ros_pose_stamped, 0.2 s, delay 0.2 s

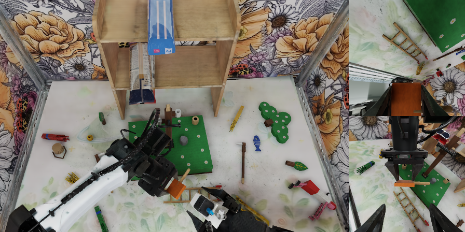R 163 -59 218, 63 65 -43, 78 -58 26, 69. L 231 16 153, -7 -47 -88, 76 -59 25, 43. Camera -8 14 926, 53 -2 -85, -2 -100 1
right_pose: {position: {x: 0.1634, y: -0.0593, z: 0.2181}, orientation: {x: -0.723, y: -0.439, z: -0.515, w: 0.136}}
right_gripper: {position: 0.0690}
left_pose: {position: {x: 0.2309, y: 0.0156, z: 0.1535}, orientation: {x: 0.883, y: 0.402, z: -0.134, w: 0.204}}
left_gripper: {position: 0.0430}

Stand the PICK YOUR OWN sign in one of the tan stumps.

right_pose: {position: {x: 0.1642, y: -0.0581, z: 0.2194}, orientation: {x: -0.722, y: -0.436, z: -0.519, w: 0.138}}
right_gripper: {position: 0.0677}
left_pose: {position: {x: 0.2319, y: 0.0102, z: 0.1587}, orientation: {x: 0.880, y: 0.400, z: -0.138, w: 0.215}}
left_gripper: {position: 0.0388}
